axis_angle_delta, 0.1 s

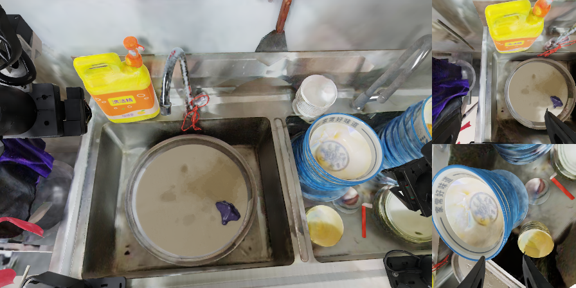R 192 -303 323, 39 2 -92, -84 -41 -37, 40. L 278 344 508, 49 1 -87, 1 -100 0, 92. Camera 64 119 846, 41 -6 -91, -6 -100 4

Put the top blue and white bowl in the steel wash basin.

right position: 0.5 -0.3 -1.1; rotation: -0.40 -0.27 -0.88 1.6; gripper: 4.0
